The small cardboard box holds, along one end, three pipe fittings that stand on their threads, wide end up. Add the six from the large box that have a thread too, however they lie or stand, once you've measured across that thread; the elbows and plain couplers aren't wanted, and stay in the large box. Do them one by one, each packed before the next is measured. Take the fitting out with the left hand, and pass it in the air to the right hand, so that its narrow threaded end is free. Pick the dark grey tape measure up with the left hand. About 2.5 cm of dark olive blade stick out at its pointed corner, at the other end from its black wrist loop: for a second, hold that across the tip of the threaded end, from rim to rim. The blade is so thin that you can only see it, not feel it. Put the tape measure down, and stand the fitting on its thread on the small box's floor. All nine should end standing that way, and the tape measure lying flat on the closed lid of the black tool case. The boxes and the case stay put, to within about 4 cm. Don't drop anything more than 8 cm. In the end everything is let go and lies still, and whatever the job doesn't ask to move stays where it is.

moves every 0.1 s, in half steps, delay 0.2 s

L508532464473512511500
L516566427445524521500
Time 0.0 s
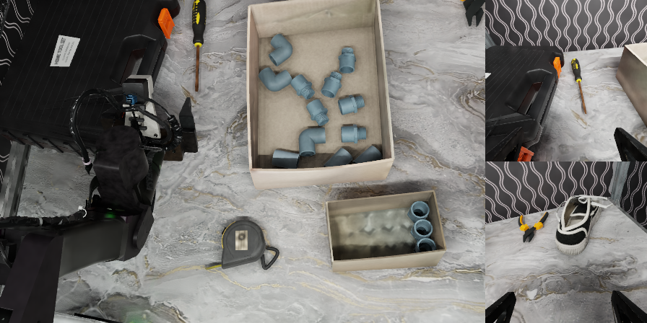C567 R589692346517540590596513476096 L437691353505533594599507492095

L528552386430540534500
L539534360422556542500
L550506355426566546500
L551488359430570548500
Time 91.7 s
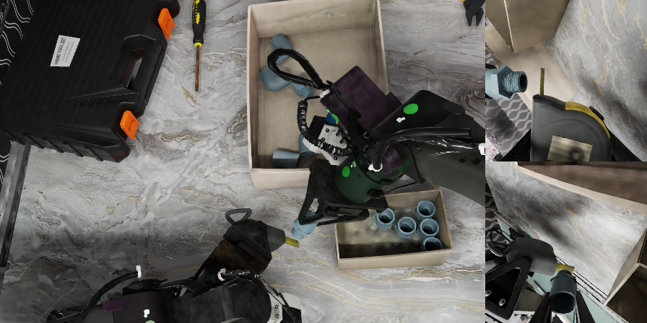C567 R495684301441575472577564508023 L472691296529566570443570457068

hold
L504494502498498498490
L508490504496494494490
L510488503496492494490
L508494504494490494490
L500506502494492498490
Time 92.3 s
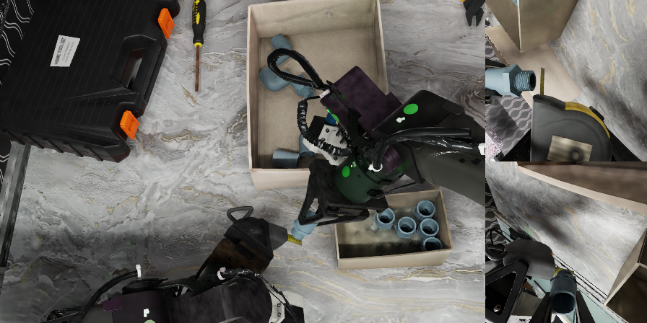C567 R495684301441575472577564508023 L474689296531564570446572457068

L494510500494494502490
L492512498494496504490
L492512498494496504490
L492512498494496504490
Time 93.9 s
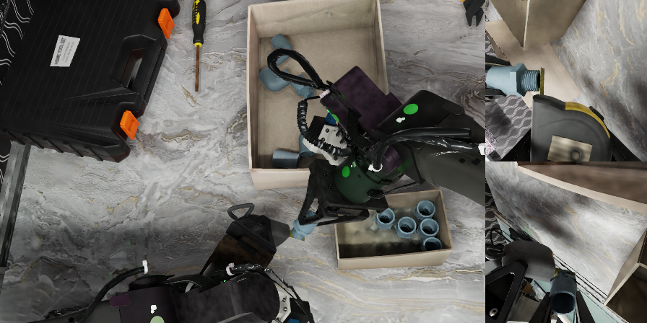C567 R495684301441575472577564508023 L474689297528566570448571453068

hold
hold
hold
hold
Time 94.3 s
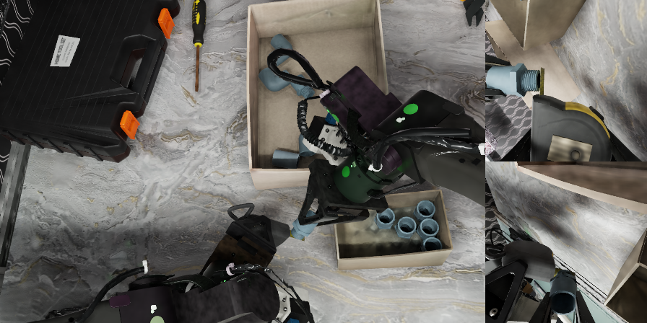C567 R495684301441575472577564508023 L474689297528566570448571453068

hold
hold
L489520485490498493490
L478542471481494485490
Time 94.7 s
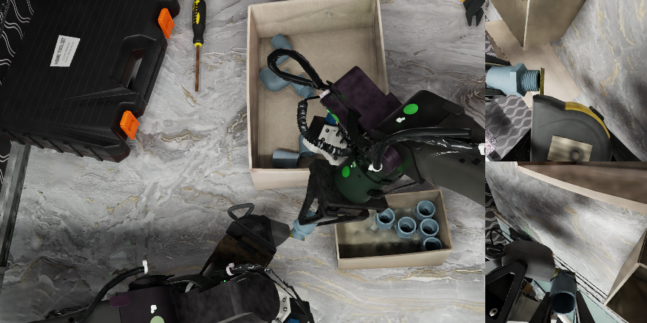C567 R495684301441575472577564508023 L474689297528566570448571453068

L464552470456474462490
L455556474433454445490
R506498500510490497490 L455542486418438430490
R512496499518482497490 L459536488410432425490
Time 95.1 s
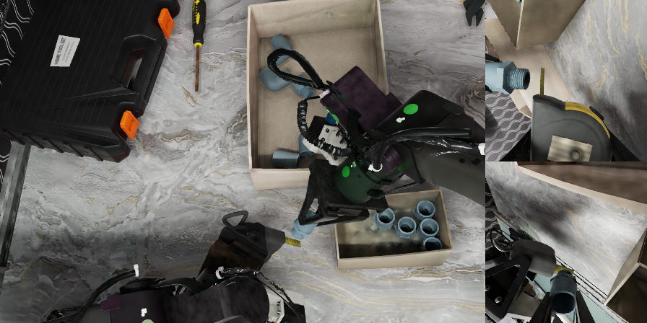C567 R495684301441575472577564508023 L470694295531571563464570438068

R520490501536466494490 L459538488410432423490
R528484507552454491490 L461538486410434423490
R533476510568442490490 L458538492422436430490
R535470514576434492490 L456534500433438435490
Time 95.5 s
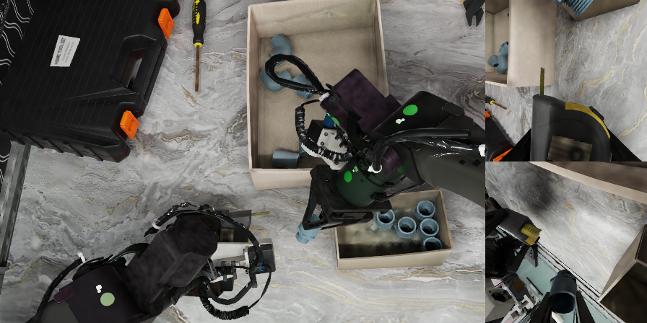C567 R498685299446579472576561523023 L461696300537579550522545413068

R537474514578430492490 L468552498446456461490
R537480514578428490490 L480570497453470480490
R537490514577428488490 L501576486460490492490
R539500512575428488490 L507568484468498496490
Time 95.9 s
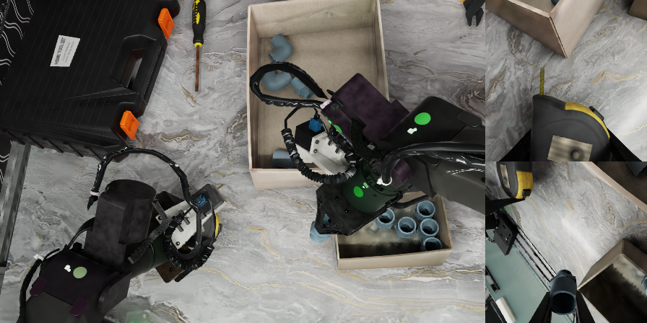C567 R502680298453587484563545564023 L451701303537583542559514420068

R539506512575430488490 L509544487482500495490
R533502518578430490490 L512530491490502493490
R525498519576430492490 L511520489492502492490
R521496519574432494490 L509516485494504492490
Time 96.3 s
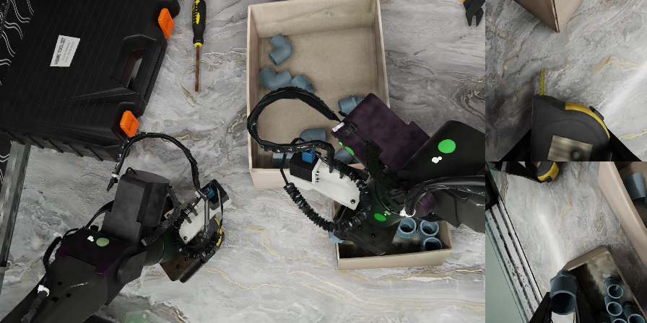C567 R508680296460592498536517592023 L451710303534589530560504420068

R517512519560442493490 L507512482494504492490
R513530519547450487490 L507512482494504492490
R503544524527468485490 L507512480492504494527
R497552524511482483490 L505512480492504494527
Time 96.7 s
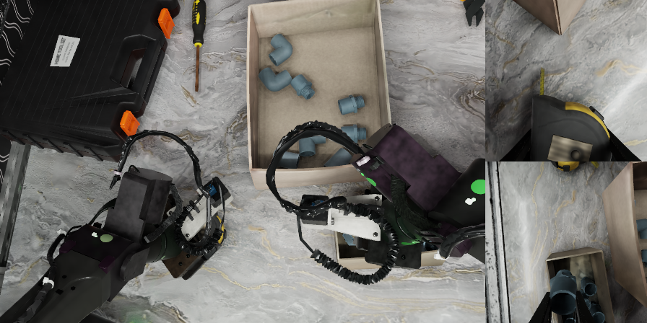C567 R512682295461591511506491599023 L452710303535589531560504420068

R491554524501492484490 L492492470492500496521
R493558522497496484490 L478474459490494503500
R493546520497498486490 L488428495496474504494
R493532520499498490490 L502394532498454504494
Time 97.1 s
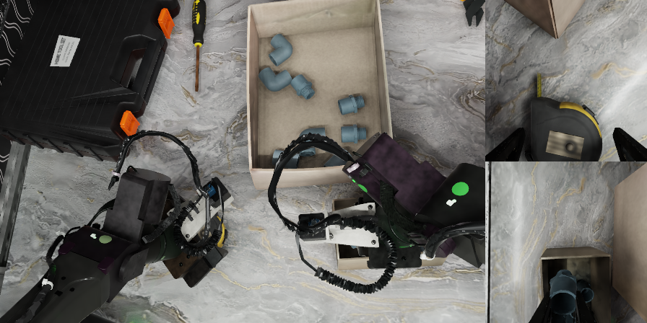C567 R512691296469595507497492600023 L452707302538587532561502421092

R493516520504500494490 L528380583498428502474
R493506520506500498490 L544388608496408500477
R491498520508500500490 L552428613486390501472
R491498520506500500490 L552456615480378501483
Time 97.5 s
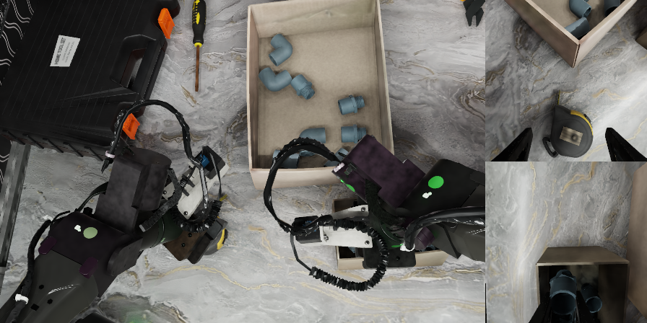C567 R513694296472596505496494600023 L459689312533585542577502436066

R493498520506500500490 L550474610478370503487
R493498518506500500490 L548480606478368505495
R493498518506500500490 L552490605478370505500
R495498514 L553498603480374507500
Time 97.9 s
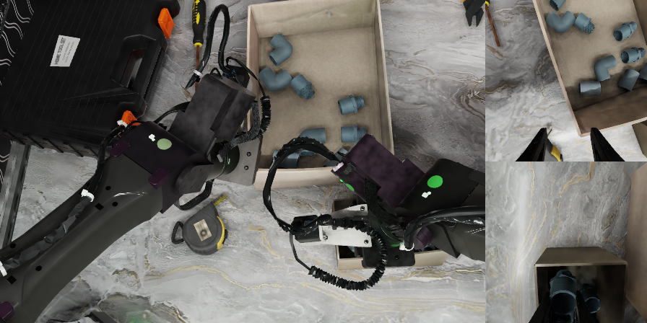C567 R512694296472596505496493600023 L475683333511590542599495485046

R498500508 L555528603484392507500
R500500504 L555554599488410507500
L534578572492436508500
L519588551495456512500
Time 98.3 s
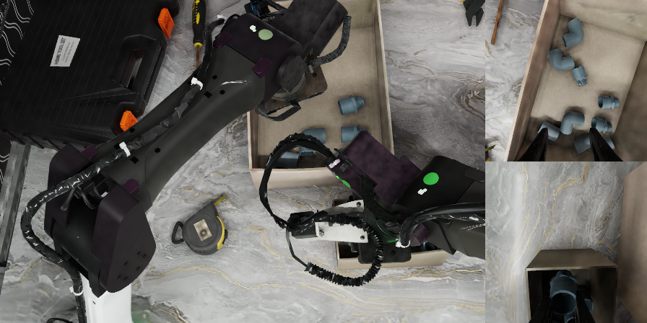C567 R511694298472596508496491599023 L493684356497593537592489537045

L497572522495472514500
L493550512497482514500
L486524503499490514500
L482510497499494516500
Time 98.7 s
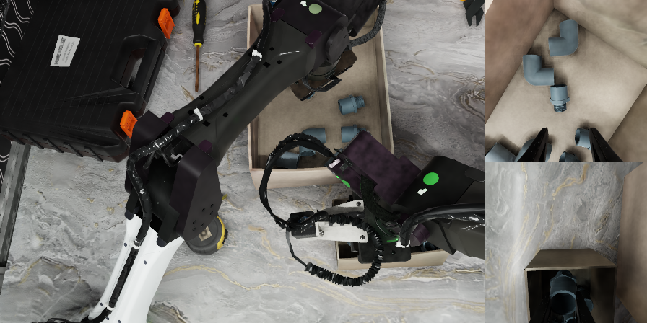C567 R511694298472596508496491599023 L499697364492594534584489552045

L480506493499496516500
L480508491499496516500
L477514489497496518500
L477514489497498518500
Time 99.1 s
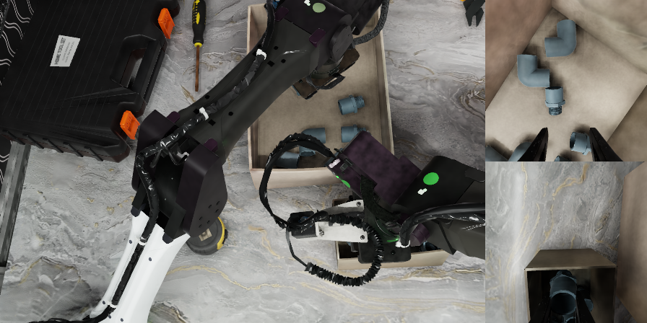C567 R511694298472596508496491599023 L500697365492594534583487554045

L480512493497498516500
L488508495499500510500
L494500496
hold
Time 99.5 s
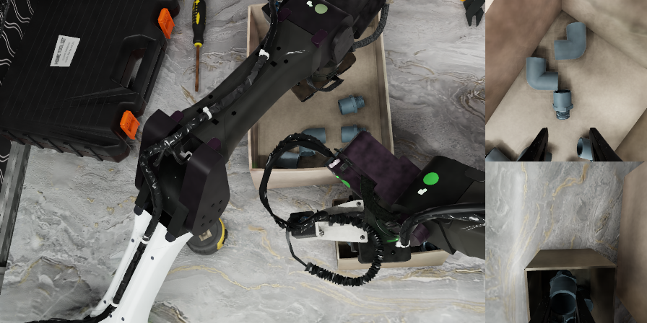C567 R511694298472596508496491599023 L497699365485593533583494555045

hold
hold
hold
R500518500496502494490 L498512500498500500500
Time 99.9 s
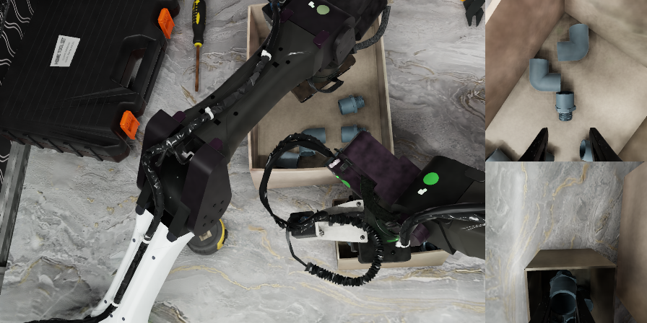C567 R511694298472596508496491599023 L496699365484593533583495555045

R498534502491502490490 L498526500496500502500
R496548504489502487490 L496540504494498502500
R492546506489502487490 L496556506492498504500
R492536506493502490490 L494568508492498504500
R492528508496502492490 L497568510492498504500
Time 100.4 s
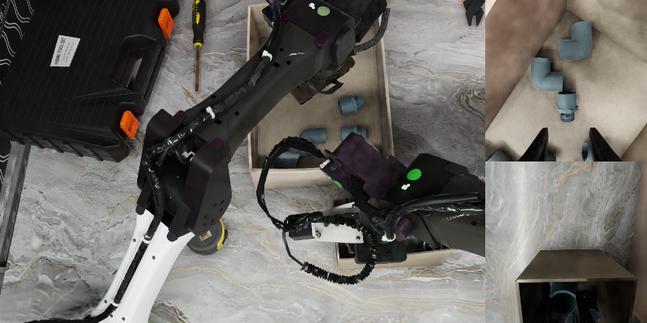C567 R511702298479598501495498600023 L496703364482594530583498555045

R494522506496502494490 L499550512
R492518506496502494490 L499538514
R494510504 L499522514
R496502502 L499516512
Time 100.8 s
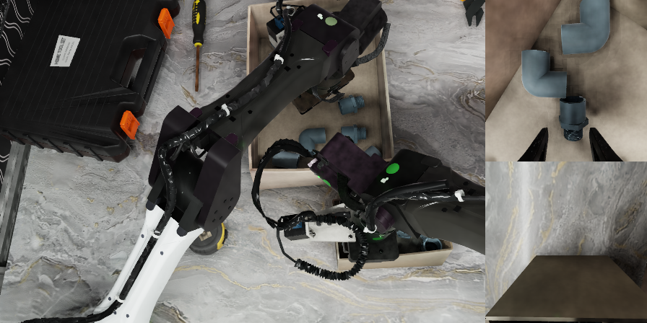C567 R511706299483598498495501600023 L496710364480594528583502555045

L497516510
L494516508
L494516506
L494516508
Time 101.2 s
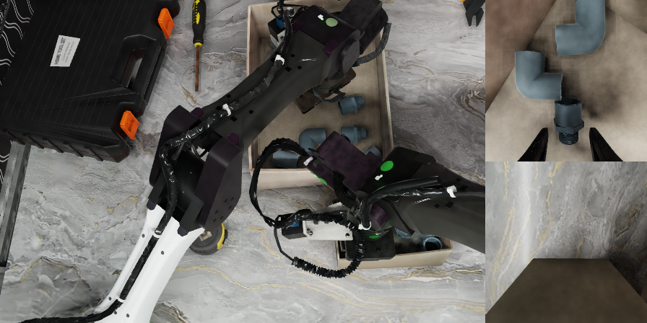C567 R510706299483598498495502600023 L496710365481594529583500555045

L494514506
L496510504
hold
L506498500
L504498498
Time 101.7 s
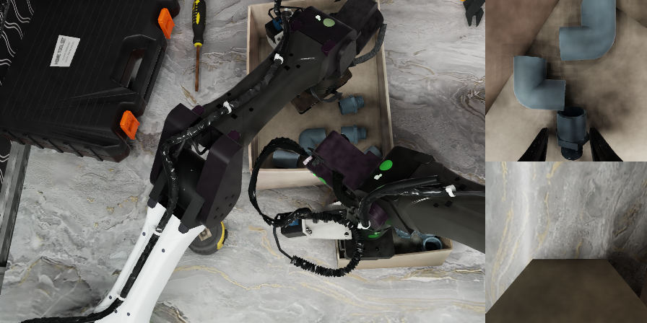C567 R510706299483599498496502600023 L495712366480594528583501556045

L504498498
L504496498
L504498498
L502498498
L502496498
hold
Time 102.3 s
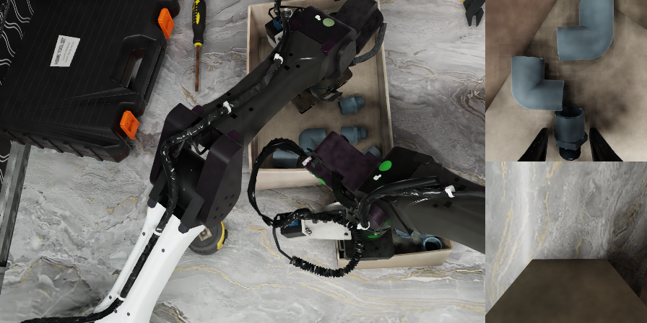C567 R510706299483599498496501600023 L495712366481594528583500556045

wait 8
R502500500500500500515 L500498502500500500469
R502502500500500500515 L500498500500500500469
R500500500500500500511 L502496502500500500483
L502496502500500500492
L502496502500500500492
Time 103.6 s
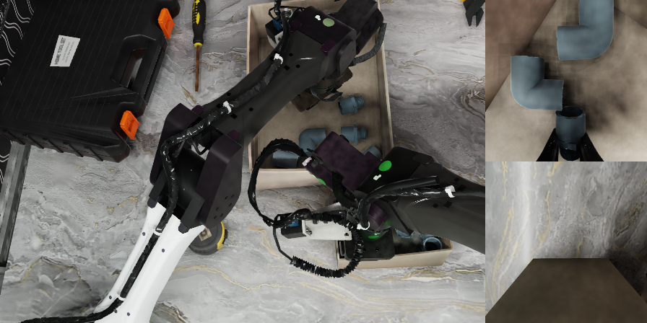C567 R510706299484599498496502600037 L495712366481594528583500556023

L500502500498500500492
R500486500504500504500 L506482498502512500490
R500472500508500508500 L514456497508524498490
R494430504519496523500 L521416485514564497490
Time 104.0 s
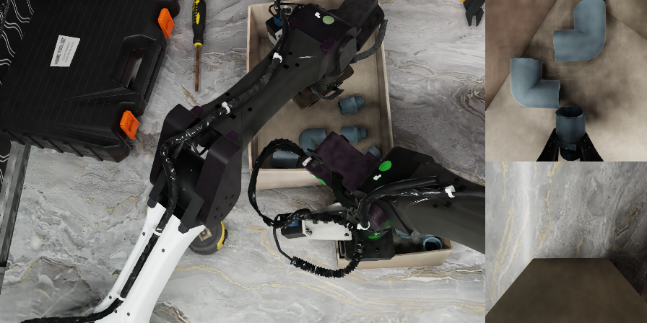C567 R510706299484599498496502600037 L496711366481594529583499555023

R488390509532494536500 L527368475520600495490
R481370523549474560500 L538346454526624491490
R472370538562454573500 L549350443529636486490
R474396543568436577500 L544392418526642491490
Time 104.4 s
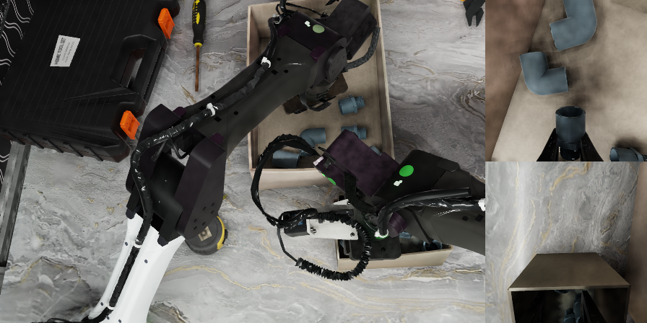C567 R509693300470595509494488599037 L494701359491594533598501522023

R475408549574426578500 L541432400520644495490
R476412545578420578500 L536452390518644497490
R478406539584418578500 L536450386520644493490
R486408539586422574506 L536440390524638491490
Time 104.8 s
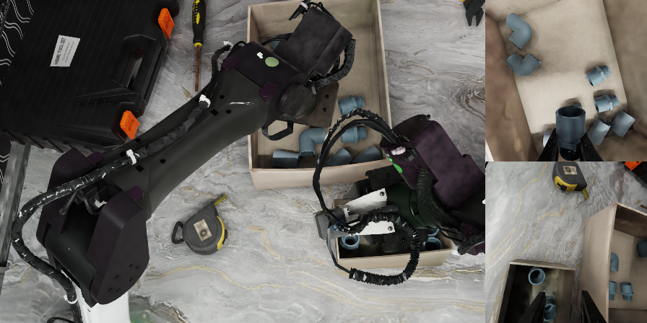C567 R510683306436574520479458588037 L496688342518592534590499456023

R494412536586428570506 L533434396525634489490
R500434534573440556500 L529442412523616489490
R504456530562454543500 L520456423520598493490
R505470522548468530500 L511474439514572495490
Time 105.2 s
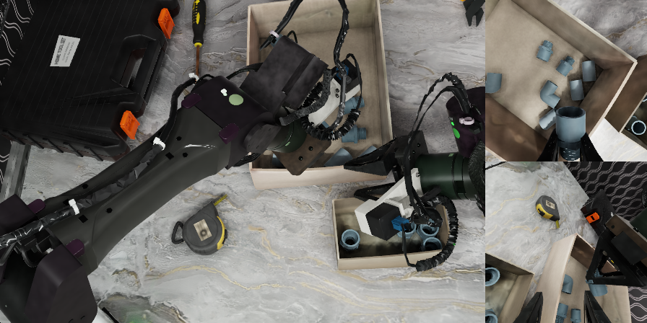C567 R511675315411543517475426562042 L498680327539589523546503411023

R505480520537480520500 L507484452510552497490
R505484510525486513500 L506488468506532496490
R502486504518492509500 L507488478504520494490
R502484502512494505500 L505490484502512494490
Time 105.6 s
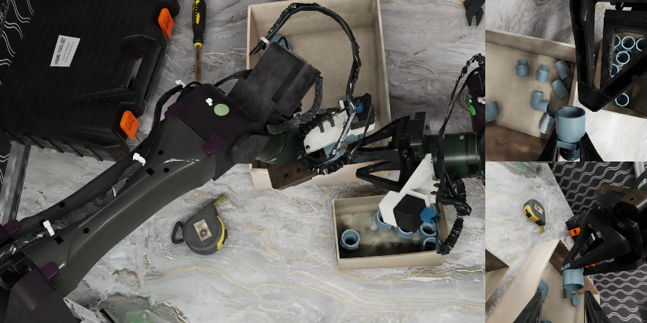C567 R512674319406532512478415547042 L499677321544589516519508402023

R502484502510496505500 L505488488502508492490
R502488500508498504500 L505488488500506492490
R502488502508498504500 L505488490500504492490
R502488502508498504500 L506488494502502492490
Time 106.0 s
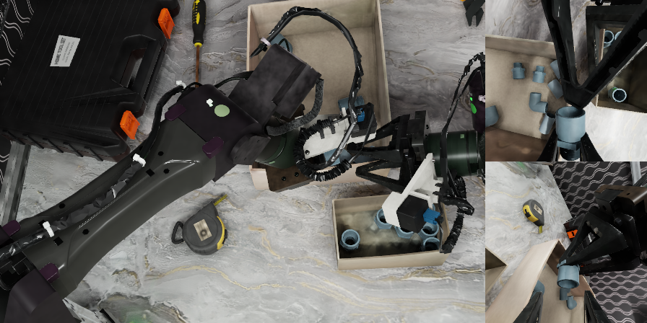C567 R512674319405530511478413544042 L498678320544589514515508401023

R502490502506500504500 L506492496502502494490
R502492500 L506496500
L506498504
L504500504
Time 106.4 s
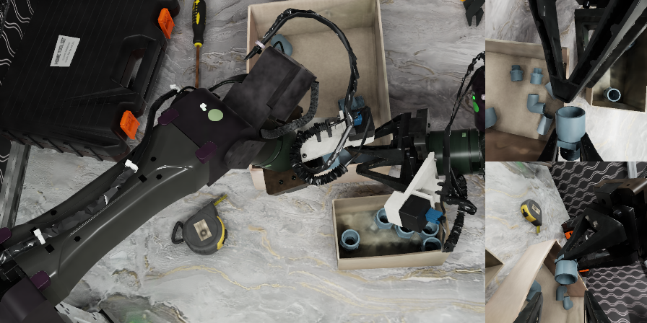C567 R512672319405528512479411541042 L499676318547587513514508401023

R502502496 L502500504
R502504498
R502504498
hold
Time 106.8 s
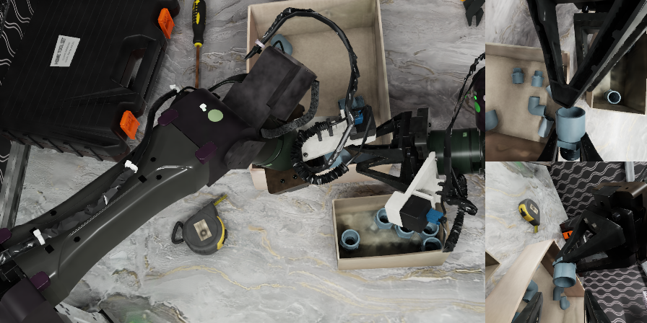C567 R512672319405528512479411540042 L499676319548587514514508401023

hold
hold
hold
hold
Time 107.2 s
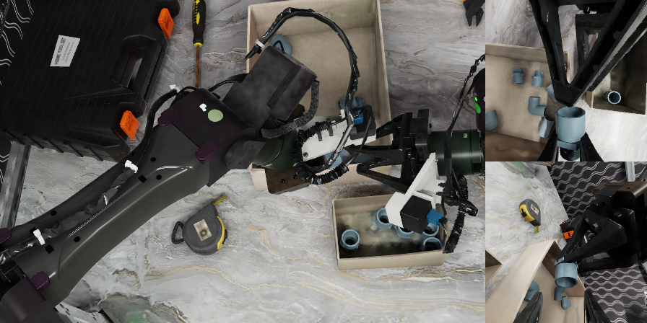C567 R512672319405528512479411541042 L499676319548587514514508401023

R482502503500498500500
R464502504502494500500
R456506506
R452512511
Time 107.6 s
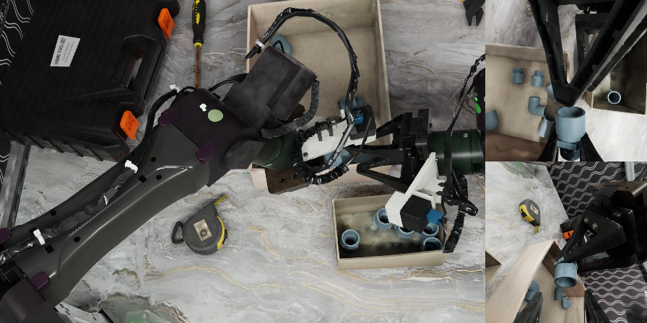C567 R511672319404527512480411541042 L499676319548587514514508401023

R469506516
R481498519
R489494519
R491496517
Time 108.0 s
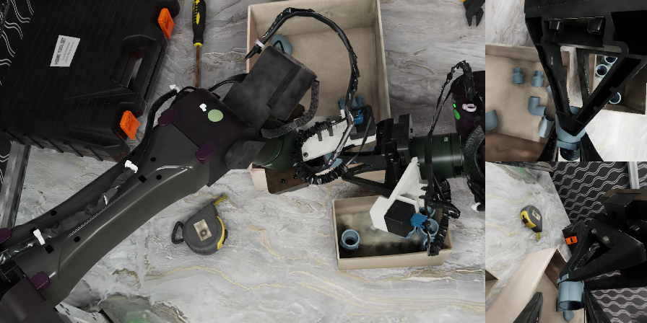C567 R507674318404528509478412541042 L499676319548587514514508401023

R491498515
R491498515
R491498511
R494500506
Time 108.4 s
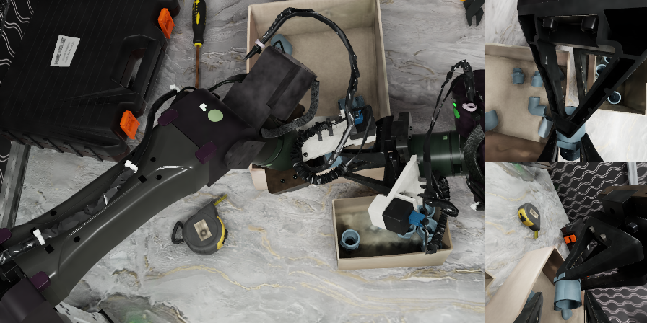C567 R506674319404527510479411541042 L499676319548587514514508401023

R496500502
hold
hold
hold
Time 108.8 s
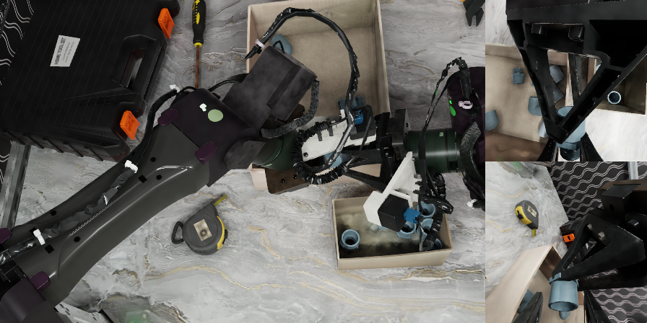C567 R506674320405528511478411540042 L499676319548587514514508401023

hold
R500500500498500500470
R500500500498500500470
R500500500498500500484
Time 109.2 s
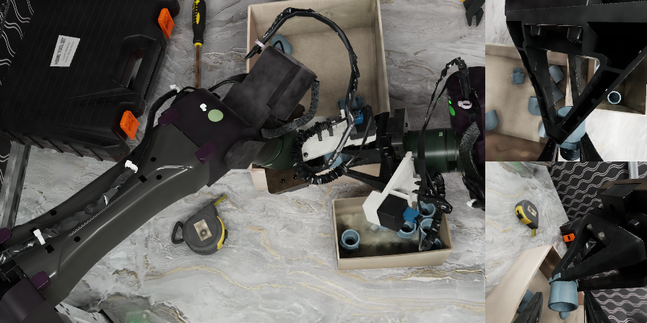C567 R506674320405528511478411540029 L499676319548587514514508401023

R500500500500500500491
R500500500500500500491
R500500500500500500491
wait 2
L500502500500500500527
L500502500500500500527
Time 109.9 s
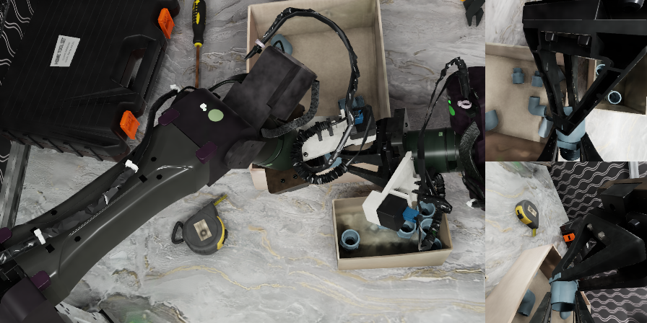C567 R506674320405528511478411540023 L499676319547587514514508401023

L500502498500500500519
hold
hold
hold
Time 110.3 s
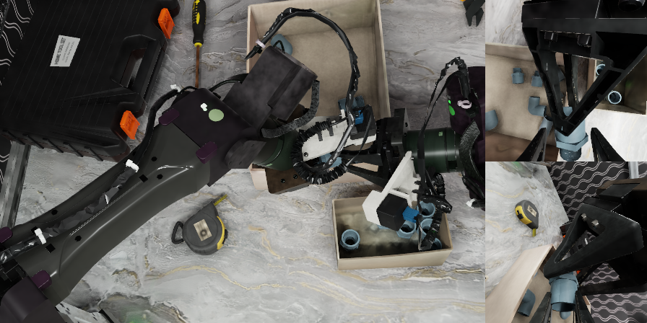C567 R506674320405528511478411541023 L499676319547587514514508401048

L486482495498500502500
L473462489
L437468479498488498500
L408468473504476492500
R505528476475498479490 L374494463503462490514
R508556454452494460490 L364520457503454490514
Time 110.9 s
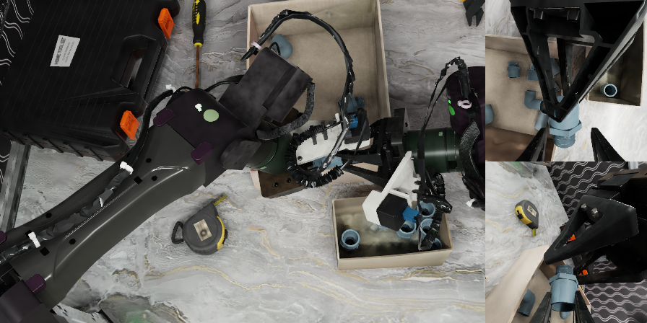C567 R506674320405529510478412541023 L489675314545588515519507402052

R505558434437488437490 L366540461502450492523
R504558420430484420490 L368548465502448492516
R500548416431478413490 L380552474503452490526
R503544414431476411490 L391558478505458490518
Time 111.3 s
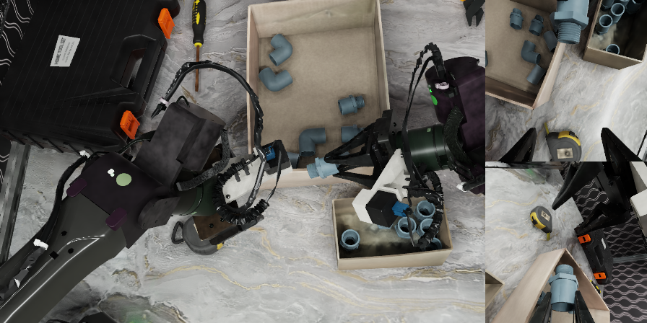C567 R501676316414551496456430556023 L465684305542588524542505409081

R504540420435476415490 L417562484504468492510
R502530426438476419490 L441560487504480492500
R499524438448478433490 L470542494506490492500
R499518448457482444490 L484528499508496492500
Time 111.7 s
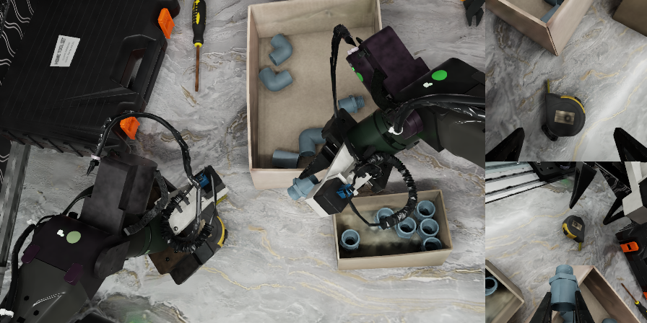C567 R494678312436572474432461562023 L451695301537588531559504419094

R504516462470488460490 L498504506510502491500
R507512474478492469490 L505494510510502493500
R515508477483494479490 L509488510508504494500
R519506479487496485490 L508490508506502494500
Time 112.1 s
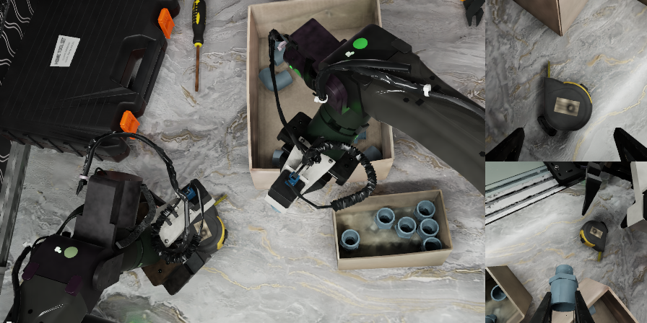C567 R488679310452579462422482560023 L448700300537587532561504421094

R523506477487498489490 L506492506504502494500
R521506477489498491490 L506492506504502494500
R517506479489498491490 L504492504504502496500
R517506479490498493490 L504494502
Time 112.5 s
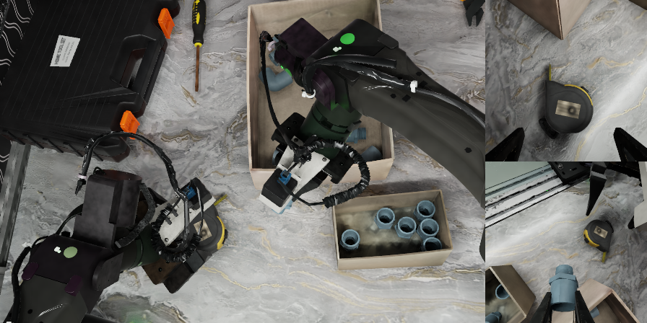C567 R488680310455580461421485559023 L448699300538586533560504420094

R515504481490498493490 L502496502
R511504485492498494490
R507504490496498496490
R504504496
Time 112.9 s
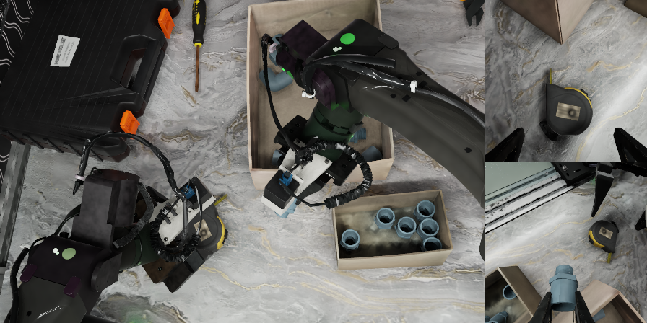C567 R490679308457580458420489560022 L449698301540585534559504420094

R500506498
R500504500
hold
hold
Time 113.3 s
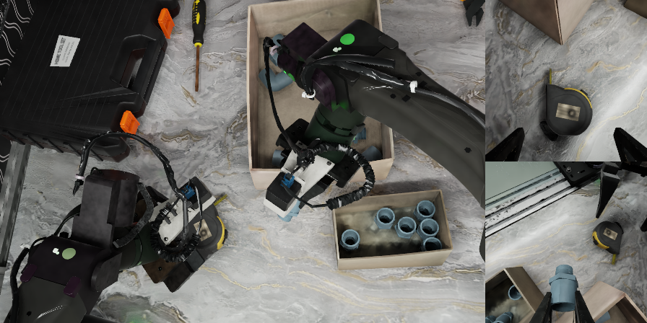C567 R491680307458580456420491559022 L449698301540585534559504420094

hold
L501520512502492498500
L503538526506486498500
L511560527498488500500
L520568529494490502500
L519556523492494504500
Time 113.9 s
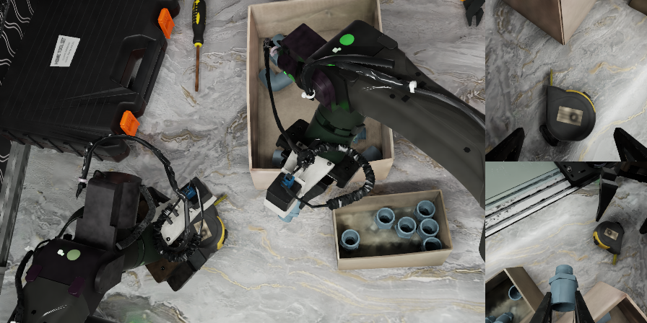C567 R491680307458580456420491559022 L449704302539585534562503421094

L513544515492494504500
L505516514500494502500
L501506512502494502500
L498500508502494502500
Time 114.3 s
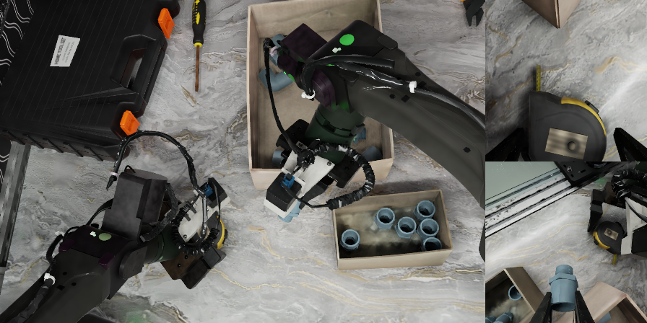C567 R491680307458580457420490559022 L452712303537589528562499422094

hold
hold
hold
hold
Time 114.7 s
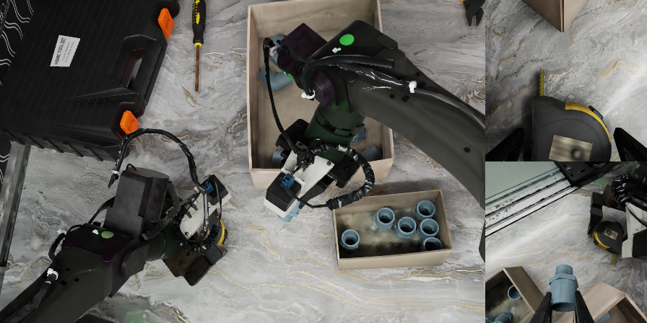C567 R491680308458580457420490559022 L452712304537588529563499422094

hold
hold
hold
L502500498500502500460
